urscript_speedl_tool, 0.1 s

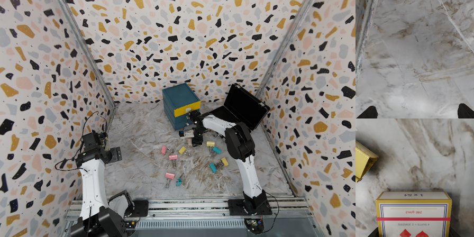R 102 853 504, -19 98 -3, 0 3 100, 58. L -348 713 335, -12 89 44, 96 0 27, 76. Camera 877, 0 77 64, 100 1 0

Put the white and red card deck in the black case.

speedl(in_tool([-0.208, 0.117, -0.138, -0.21, 0.05, 0.80]), a=5) # right
rq_move(134) # right
speedl(in_tool([0.000, 0.000, 0.000, 0.00, 0.00, 0.00]), a=5) # left
rq_move(38) # left
